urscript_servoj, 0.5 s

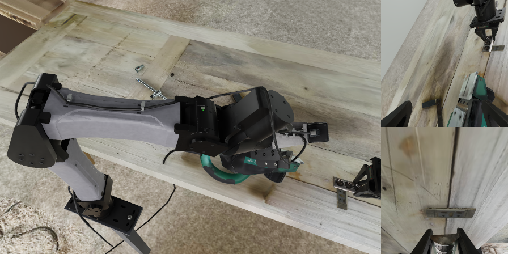R joints -17 100 66 -60 -13 70, 283 -350 51, -1 26 -97, -100 -3 0, 32. L joints -68 88 78 -22 -23 27, 234 -90 270, 66 -57 -49, -74 -34 -58, 91. Camera -118 -1 705, 55 20 -81, 34 -94 0
servoj([-0.2993, 1.7451, 1.1523, -1.0517, -0.2341, 1.2268]) # right
rq_move(166) # right
servoj([-1.1893, 1.5339, 1.3529, -0.3776, -0.3966, 0.4705]) # left
rq_move(2) # left

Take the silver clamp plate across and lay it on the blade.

servoj([-0.3076, 1.7923, 1.0803, -0.9612, -0.2228, 1.2563]) # right
rq_move(255) # right
servoj([-1.1857, 1.5342, 1.3442, -0.4135, -0.3882, 0.4653]) # left
rq_move(0) # left
